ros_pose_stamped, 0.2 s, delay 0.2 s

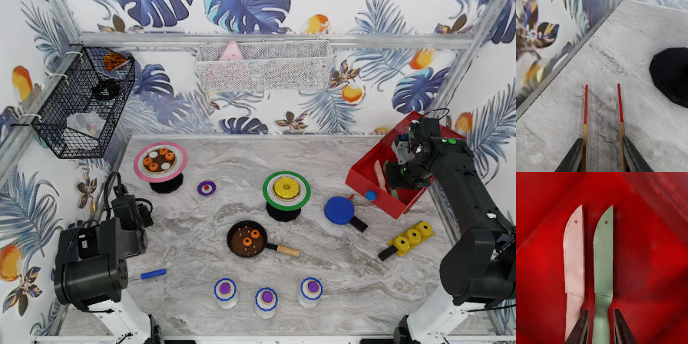R 395 -336 181, 35 -1 -94, -2 -100 0, 24. L 393 446 36, 74 37 -57, 44 -90 -1, 37. Camera -116 58 874, 62 -1 -78, -1 -100 1
right_pose: {position: {x: 0.3946, y: -0.3358, z: 0.1805}, orientation: {x: 0.984, y: -0.012, z: 0.178, w: 0.003}}
right_gripper: {position: 0.0241}
left_pose: {position: {x: 0.3934, y: 0.4461, z: 0.0359}, orientation: {x: -0.863, y: -0.200, z: -0.451, w: 0.108}}
left_gripper: {position: 0.0367}

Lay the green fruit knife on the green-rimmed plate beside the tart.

right_pose: {position: {x: 0.3949, y: -0.3358, z: 0.1692}, orientation: {x: 0.986, y: -0.008, z: 0.165, w: -0.002}}
right_gripper: {position: 0.0233}
left_pose: {position: {x: 0.3788, y: 0.3946, z: 0.0685}, orientation: {x: -0.903, y: -0.131, z: -0.402, w: 0.076}}
left_gripper: {position: 0.0357}
